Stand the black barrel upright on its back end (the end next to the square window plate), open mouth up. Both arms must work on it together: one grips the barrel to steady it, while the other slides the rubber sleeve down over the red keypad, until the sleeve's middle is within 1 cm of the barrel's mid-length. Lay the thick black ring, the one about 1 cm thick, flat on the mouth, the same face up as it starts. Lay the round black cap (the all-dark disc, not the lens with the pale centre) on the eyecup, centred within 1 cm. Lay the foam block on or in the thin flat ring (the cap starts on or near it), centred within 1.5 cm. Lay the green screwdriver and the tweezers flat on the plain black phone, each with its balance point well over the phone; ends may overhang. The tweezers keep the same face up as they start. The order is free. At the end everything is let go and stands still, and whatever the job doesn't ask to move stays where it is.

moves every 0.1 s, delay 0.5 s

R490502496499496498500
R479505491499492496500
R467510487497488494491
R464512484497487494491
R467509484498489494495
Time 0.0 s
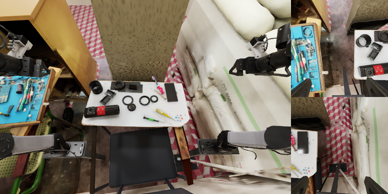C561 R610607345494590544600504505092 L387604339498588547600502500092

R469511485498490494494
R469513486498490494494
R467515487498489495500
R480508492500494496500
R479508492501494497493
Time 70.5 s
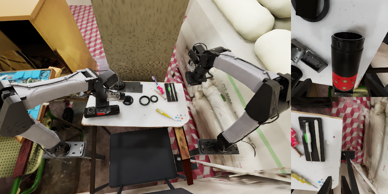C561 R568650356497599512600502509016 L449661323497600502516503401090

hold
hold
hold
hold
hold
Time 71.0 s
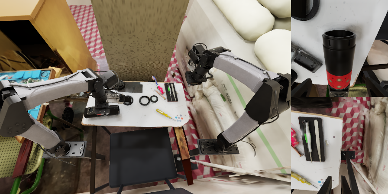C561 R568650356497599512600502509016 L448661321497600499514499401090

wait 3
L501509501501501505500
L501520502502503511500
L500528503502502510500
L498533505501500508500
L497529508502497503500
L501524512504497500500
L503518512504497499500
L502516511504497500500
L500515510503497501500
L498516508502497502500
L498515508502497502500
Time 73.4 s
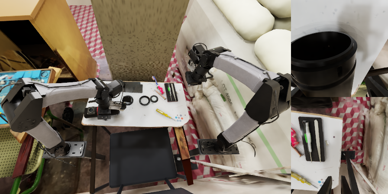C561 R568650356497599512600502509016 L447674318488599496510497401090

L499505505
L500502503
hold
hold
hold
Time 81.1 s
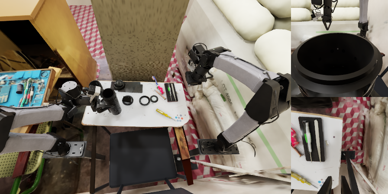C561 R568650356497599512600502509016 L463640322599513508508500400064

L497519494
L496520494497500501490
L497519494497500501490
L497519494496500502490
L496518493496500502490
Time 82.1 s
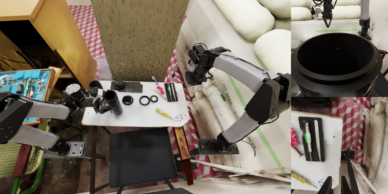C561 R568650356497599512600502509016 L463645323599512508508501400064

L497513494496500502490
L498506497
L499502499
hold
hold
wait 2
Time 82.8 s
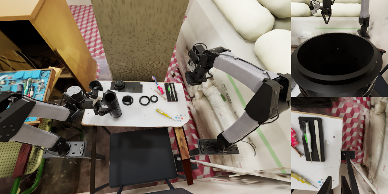C561 R568650356497599512600502509016 L462649321599514508508498400064

L500501500
L500502500
L500502500500500500528
L500502500500500500528
L500503500499500500521
L499508498496500502500
L499510498494500502500
L499511498493500503500
R486494496506496505500 L487506494493501502500
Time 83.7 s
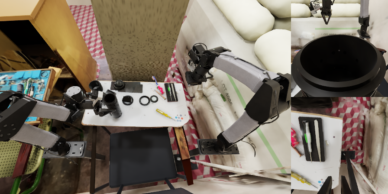C561 R568650356497599512600502509016 L462647321599512508508502400090

R472489492512492509500 L474500491493503501500
R475489492512492509500 L476497491495503500500
R467484488514490511510 L478494490497503500500
R464484487516488513510 L480497489496504500500
R467488485514489511506 L480499491495503501500
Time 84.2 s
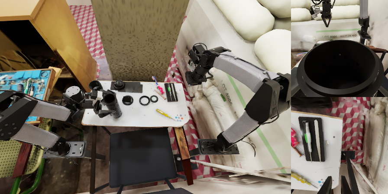C561 R568651356497599512600502509016 L462648321599512508507502400091

R461488482514487513507 L479502492495501501500
R458488485516487514507 L481504492495500502500
R463490487514489513500 L484504494496500502500
R460489487515488514507 L485507495495495504500
R457487489516488515507 L485509498495491506500
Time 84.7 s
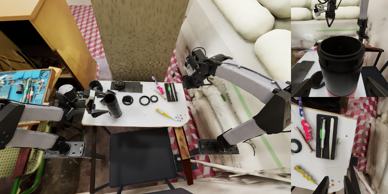C561 R558649349486596522597509522026 L453645321599512508508501400091

R462488490514489514500 L487508499495491506500
R458487490515488515507 L488515499493486509500
R456487490516488516507 L489521497490483511500
R460488491515489515500 L490520497490484511500
R457487491515489516506 L490520498489482511500
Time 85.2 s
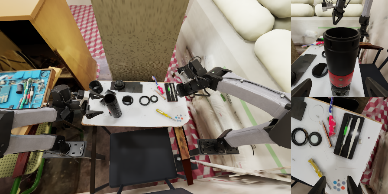C561 R546649340471591531591516538038 L446646320598515512512499401091

R454484493517488517506 L491523497487480511500
R458484494515489516500 L492523495487482509500
R456483493516488517507 L490521497486480509500
R454483493518487518507 L487521500485478510500
R459485493516488515500 L489519500487481508500
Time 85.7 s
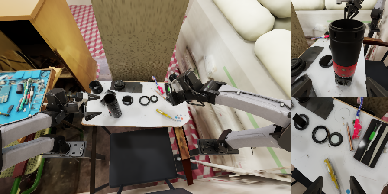C561 R533651334457583535582520554048 L443649320593524528528501404091

R456488492516487515506 L487520500487480507500
R453490493517486516506 L485523501485480506500
R462493494514488514500 L487518500488483505500
R463492493514488514506 L479509513492481503500
R461487494514488515506 L471504523495478501500
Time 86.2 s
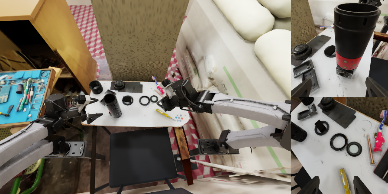C561 R519650327439570537569523569058 L442653319582536543547498412091

R461487492514488515500 L471500525497479500500
R460489490514487514506 L469494530500478500500
R460488491514486515506 L470489533503479500500
R459487491514486515500 L469485537505479500500
R456488490515485516507 L469478543508478500500
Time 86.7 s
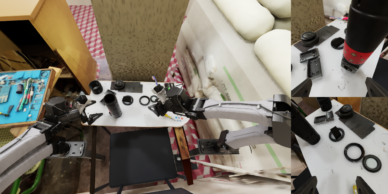C561 R508652325429560537558521578067 L438656321573543553561494421091

R453486489516484518507 L470472549511477501500
R455483490515485518500 L473469549512479500500
R450480492516484519506 L477468549514477500500
R447474493517484521506 L481468548515476500500
R449473493517485521500 L485467544516477499500
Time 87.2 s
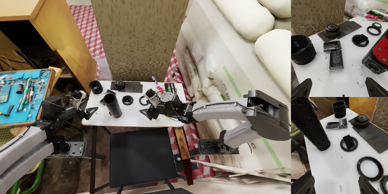C561 R497657322420550532545517587076 L427660330557548567578493438091

R459480494515487517507 L490472538513481498500
R468484496513490513507 L491476532511484497500
R473485498511492511500 L493480527508486497500
R477487497510493510500 L496481524508488497500
R480487497509493509500 L497481521508490497500
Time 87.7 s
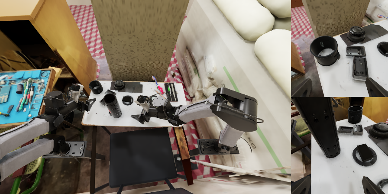C561 R483663319411539523529512595085 L421660343539548579590498456091

R482488496508494508500 L497481520507491497500
R483488497507494508500 L497481519507492497500
R483488497507495508500 L499481518507493497500
R484489497506495508500 L500482517507493497500
R485489498506496508500 L500483516507493497500
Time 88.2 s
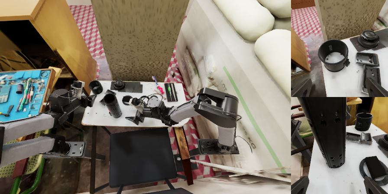C561 R476666319408534519522506597091 L419662348529548583594500467091

R486486497506496508500 L499481516507494497500
R488484497506496508500 L498479516507495497500
R489482497505496508500 L499477515508495497500
R489482497505497508500 L499478514507495497500
R489483497505497508500 L498480513507495497500
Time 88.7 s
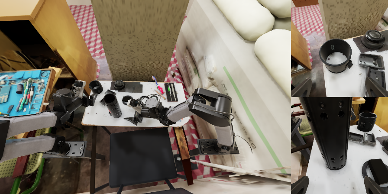C561 R474668320407534517520504598091 L419663349526549583596500471091

R489483497505497507500 L499480513507496497500
R491485497504497507500 L500482511506497497500
R494489497503498505500 L500488507504498498500
R497494498502499503500 L500493503503499499500
R498498499 L500497501
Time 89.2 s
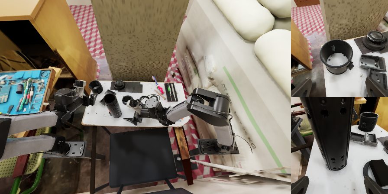C561 R473668320407532517519503598091 L419663351524548584596500473091

hold
hold
L500501498
R501502501 L500502498
R501502500 L500502498
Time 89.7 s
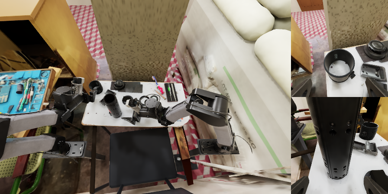C561 R471664319405526516516500599091 L419658354523543587597499476091

R501502500 L500502498
L500502498
L500502498
L500502498
L500502498
L500502498
L500502498
L500502498
L500502499
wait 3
R495497501502500507500 L504503509503500499500
R489492501504499515500 L509505518506501499500
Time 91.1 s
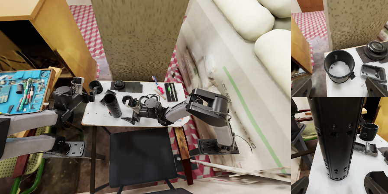C561 R471664319405526515516500599091 L419658353523543587597499475091

R485497500504499518500 L510516526503500499500
R484496500504499519500 L509517530502500500500
R486488500503499517500 L507505532504499499500
R484485501502500514500 L505495529505498499500
R482485502501500511500 L503494522504498499500
R482490502500500509500 L501499516
R487496502499500506500 L500503513
